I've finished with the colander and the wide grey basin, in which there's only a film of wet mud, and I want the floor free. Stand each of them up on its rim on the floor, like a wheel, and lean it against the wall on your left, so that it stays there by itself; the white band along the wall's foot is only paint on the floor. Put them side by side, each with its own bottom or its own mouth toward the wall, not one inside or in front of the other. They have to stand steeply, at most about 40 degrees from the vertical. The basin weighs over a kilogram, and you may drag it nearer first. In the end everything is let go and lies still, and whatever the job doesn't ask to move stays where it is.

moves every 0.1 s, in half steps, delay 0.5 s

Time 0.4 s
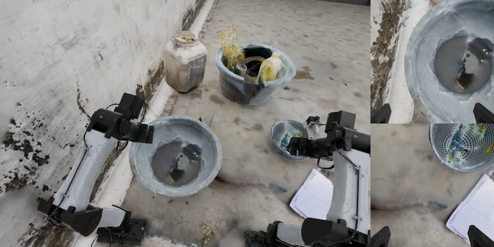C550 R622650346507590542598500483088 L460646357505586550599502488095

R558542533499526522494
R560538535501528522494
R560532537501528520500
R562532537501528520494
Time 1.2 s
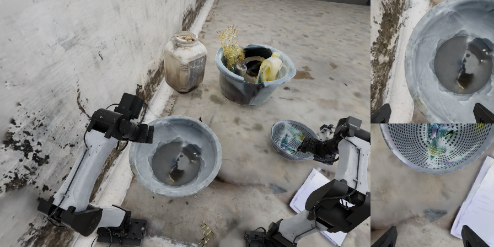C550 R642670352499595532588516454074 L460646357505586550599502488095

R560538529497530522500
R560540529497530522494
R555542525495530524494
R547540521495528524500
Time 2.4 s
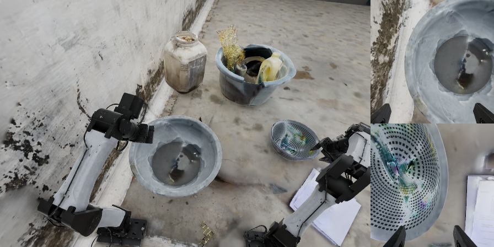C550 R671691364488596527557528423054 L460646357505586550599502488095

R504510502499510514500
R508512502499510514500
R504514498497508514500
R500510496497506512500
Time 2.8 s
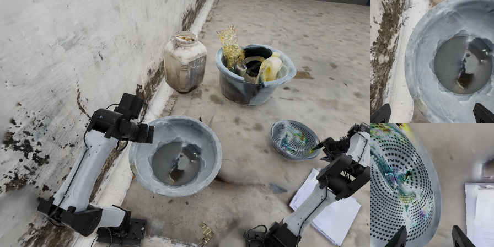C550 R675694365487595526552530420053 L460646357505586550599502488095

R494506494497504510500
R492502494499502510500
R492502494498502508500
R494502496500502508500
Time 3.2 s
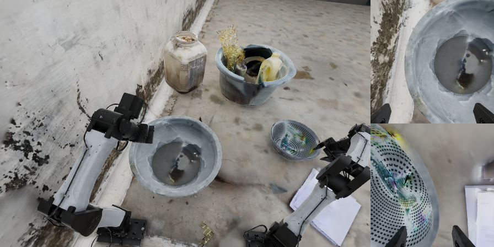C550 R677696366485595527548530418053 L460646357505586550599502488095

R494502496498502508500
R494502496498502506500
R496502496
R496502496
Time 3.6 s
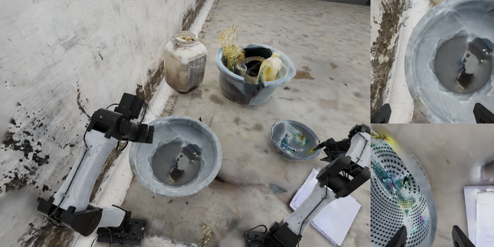C550 R677697366484595526546530417053 L460646357505586550599502488095

R498502498
hold
hold
hold
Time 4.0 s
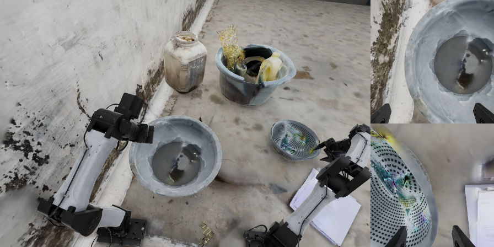C550 R677697366483595526545531416053 L460646357505586550599502488095

R494528508
R489554515
R483574523
R488564535506500494500
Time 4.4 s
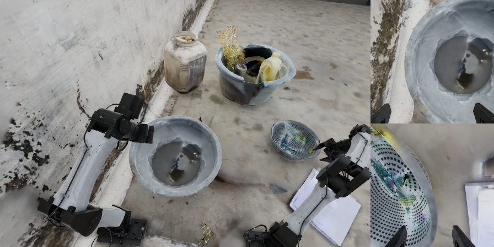C550 R677697366482595526545531416053 L460646357505586550599502488095

R496526540511498487460
R502496536511498487460
R508478528511498487466
R509474516507498490486
R511478509503500488493
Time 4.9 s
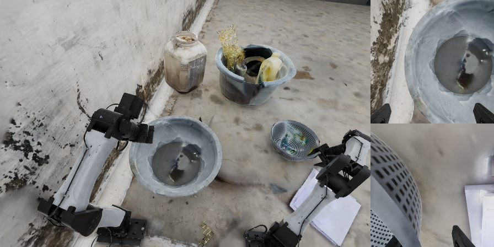C550 R674709364477595521542529414053 L460646357505586550599502488095

R510480505503498488494
R510480505503500488494
R510480505503500490494
R508482506504500494494
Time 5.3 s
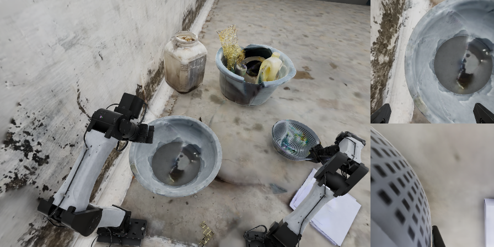C550 R672713368476594524542532415007 L460646357505586550599502488095

R500456506
R498428508
R498422508
R480418507506496504494
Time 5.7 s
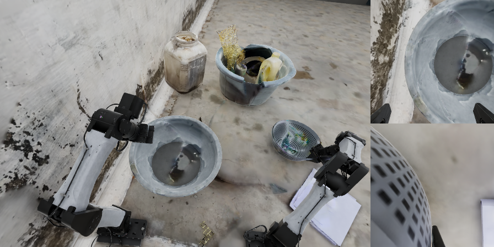C550 R673713368479595524543531415007 L460646357505586550599502488095

R458430502502496508494
R450440499501494510494
R432438510508492508494
R419438519516488505494
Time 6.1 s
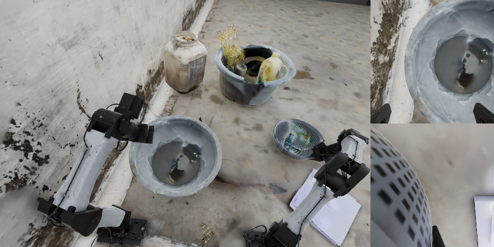C550 R675706369484596525544530415007 L460646357505586550599502488095

R405444523520488507494
R402452534524486507494
R404464541528486506494
R404474543528486506494
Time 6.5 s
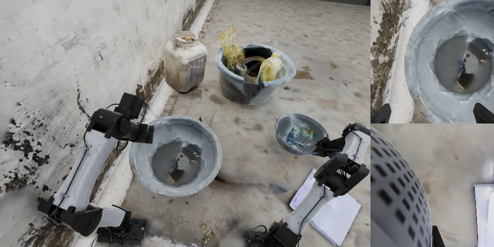C550 R673698369484595525545530416007 L460646357505586550599502488095

R430480538524490507494
R432476540526490507494
R428474542528490506494
R414474539528488506494
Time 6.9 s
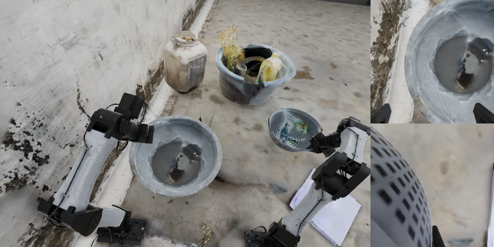C550 R660690370483594529551533421007 L460646357505586550599502488095

R426472538524488507494
R426468542526486507494 L525494513506500500493
R426468542528488506494 L547486525510500497493
R412472539529486508494 L566480538516498497500
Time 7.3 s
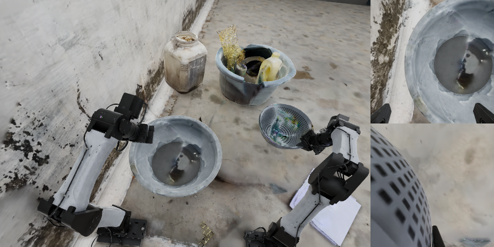C550 R648687373482592535555539426007 L460646357505586550599502488095

R424474536525486509494 L548478537516494497500
R424466540527486509494 L544472540518490497492
R424468542528486506494 L546466541520490497492
R414468539530486506494 L563464547524490497500
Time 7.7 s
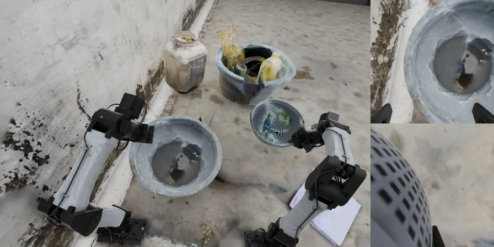C550 R637684376481589542559544433007 L462646358505586550599501487090

R426470536526486507494 L546472537520492497500
R428464540528486506494 L544474538520490497492
R426464542530486506494 L546468541520490497492
R414464543530484506494 L563462549524490495500
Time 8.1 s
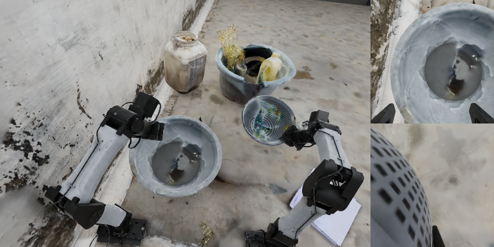C550 R626682379478585547563550440007 L472645362507584554599501485083

R426468536526484507494 L548470539520492497500
R428462540530484506494 L546472539520490497493
R428462540530484506494 L548468541520490497493
R416460543532482504494 L563462547524492495500
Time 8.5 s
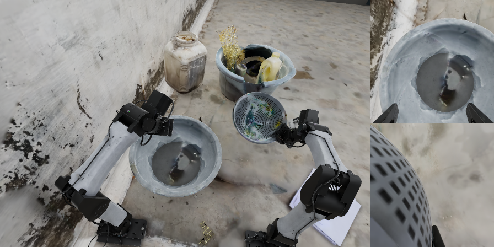C550 R615679382475581553566554449007 L481643367508580560599501486076

R426462540530484504494 L546472537520492497500
R426458540532484504494 L544474538520492497492
R430458540532486504494 L548468539520490497492
R422454542534486502494 L561462545522492495495
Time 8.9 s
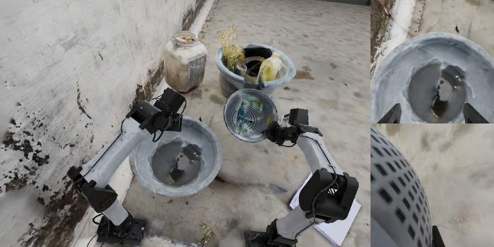C550 R604677385471576558570558458007 L491640372509575566599500487070

R432458538530486502494 L550472537520492497500
R442458535530488502494 L540480532516492497492
R454460535528492502494 L530478526516492499492
R458464532526492503494 L530472526516492497500
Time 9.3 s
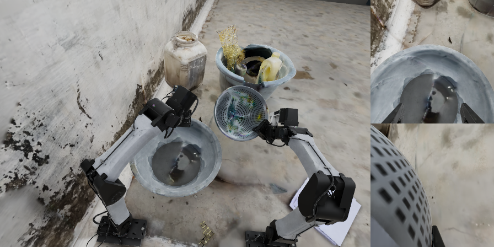C550 R592674389466570563572562470007 L500638377509570571599500487063

R458464530524492503494 L527478523514494497500
R464466528522492503494 L523482519512494499500
R471472526520494503494 L517488517510494499500
R473474524518494503494 L515488515510494499500
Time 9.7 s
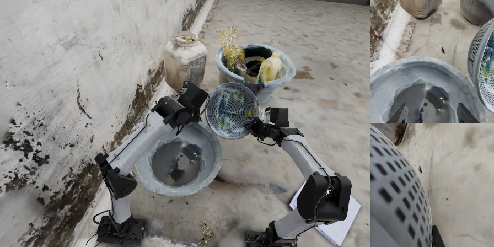C550 R582671392461564566574565480007 L509635382510565576599499488055

R475476523516496503494 L515488513508494500500
R473478524516494503494 L515486515508494500500
R473478524516494503494 L515488513508496500500
R479480523516496503494 L506496508504496502500
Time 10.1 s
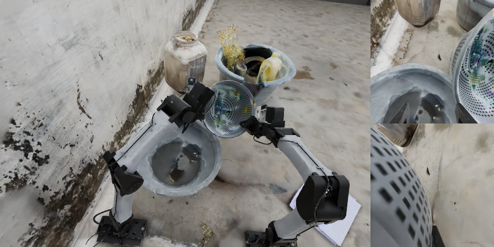C550 R576669394459560569575565487007 L514633385510561579599498489053

R483482521514496503494 L502498504504496502500
R489486521512498503494 L500498504504496502500
R489488519510498503494 L500498504504496504500
R489488519510498503494
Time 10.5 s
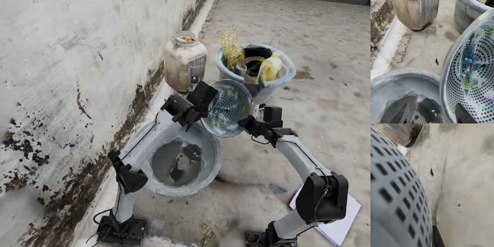C550 R574668395458558570575566490007 L516631387511558581599497489053

R489488517510496503494
R491490517508496504494
R493496512506498502494
R494500508
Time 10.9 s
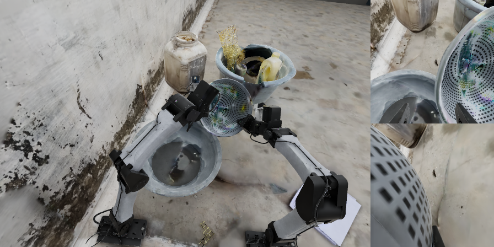C550 R573667395458557571575566492007 L517631387511558581599497489053

R494504504
R496506502
R498504500
hold
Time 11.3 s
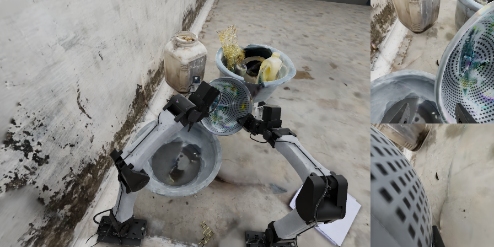C550 R572665397458554573575566494007 L517631388509557582600498490053

hold
hold
hold
L509522520500504494500
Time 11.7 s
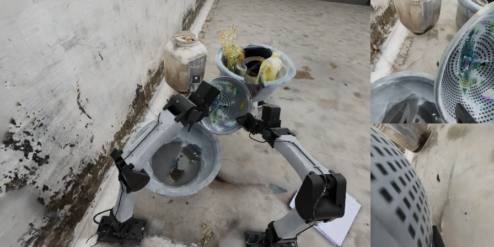C550 R572665398457553573574567495007 L517631388508556582600498491053

L516542539501508488500
L517558553501510486500
L513540557505510484500
L509510560511508481500
L511500555513508483500
L510494537509506487460
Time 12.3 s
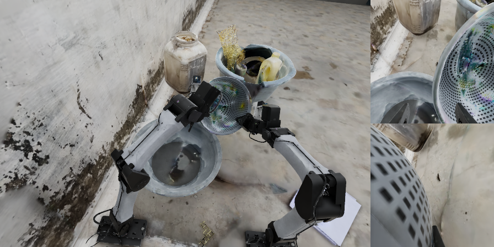C550 R571665398457553573574567495007 L518633389509556582600498490053

L507496520506506492460
L505498510502506494466
L502504506500506498486
L500506504498504498490
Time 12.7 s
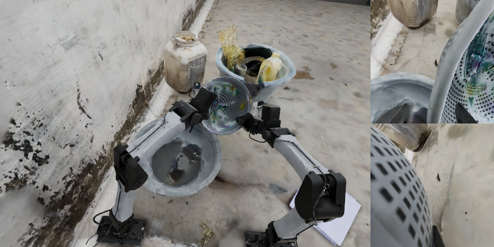C550 R571665398457553573574567495007 L520645398512557581599496489053

L498506504498504498490
L498506502498502498490
hold
R498494500
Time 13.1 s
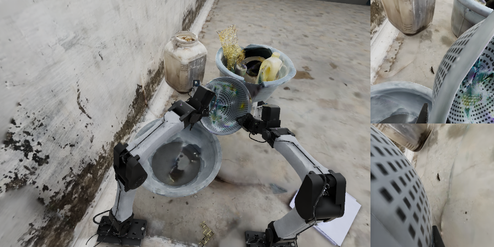C550 R571666398457553573574567495007 L521644401515554583599492487011

R496494500502498502540 L496498500
R496494500502498502540 L496496498
R498496502502498500533 L498494498
R504502500500502498507 L502484500
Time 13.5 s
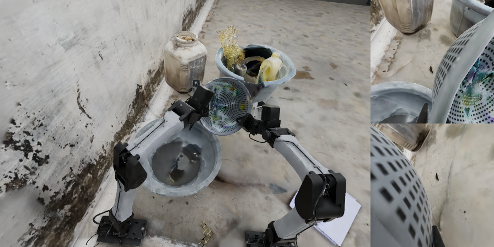C550 R572666397458554573574566494007 L521645401516554582599491486011

R506506500 L502482502506498496490
R506508498 L504482502506500496490
R506508498 L504482502506500496490
R506508498 L502482502506500496490
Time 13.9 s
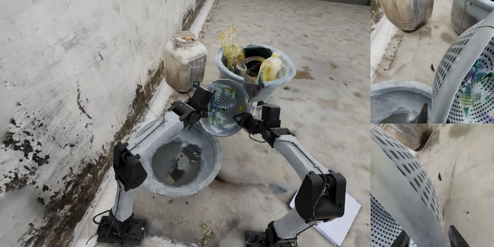C550 R571665398455552573573568496047 L520647401516556581599493486011

R517492475 L502484502506500496490
R525476451 L502484502504498496490
R527474444 L500486500
R534474434 L498488500
R540482432492502498500 L496492500
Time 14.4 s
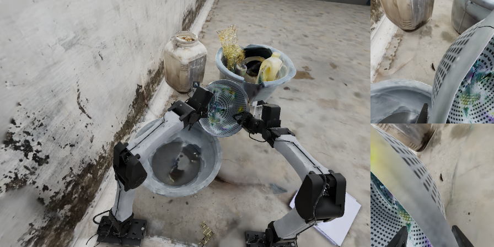C550 R571664398455552573573568497051 L520647401516557581599493486011

R533492438490500501500 L496498498
R541498446488502503500 L471498514502490506490
R551512453486508503500 L446498531507482512490
R566524456482512503500 L424496544509476516490
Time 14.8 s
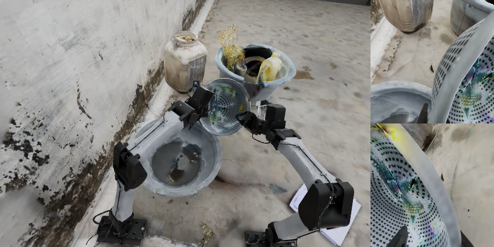C550 R573658393457550575574568497051 L521646402516555582599492486011

R550526463482510503500 L432498542507478514490
R552524463482510505500 L430500544509476516490
R560524465482514505500 L432500546509476518490
R574520462482518507500 L429502554511474519490
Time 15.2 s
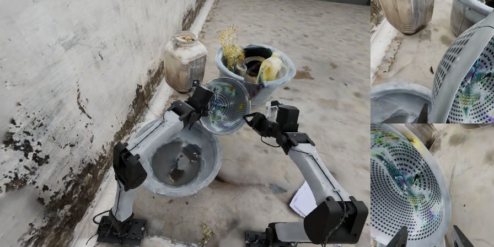C550 R579652385459550576573568496051 L520645402515554583599492487011

R582514459482520507500 L423504560511470521490
R582512459482520509500 L422508566511466523490
R574508462484518509500 L429512562509468524490
R572502464486518507500 L433514560509468524490
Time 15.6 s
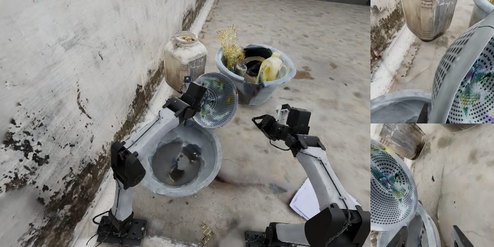C550 R588652381464553577572568486051 L509644408502551586600498499011

R572496464486518507500 L431514556509468526490
R570496464488518507500 L433510554509470524490
R545500473490510507500 L427510556509466526490
R517508483492502506500 L423508558511464525490
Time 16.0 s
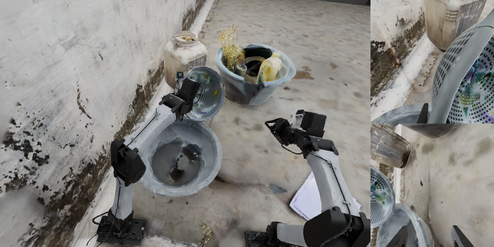C550 R602654376474558577567569472051 L497642416485545588599506514011

R497510490494496504500 L435510552509468524490
R498508494496496504500 L433522550507466526490
R498506494 L431528550507466526490
R498506494 L436530546505468524490
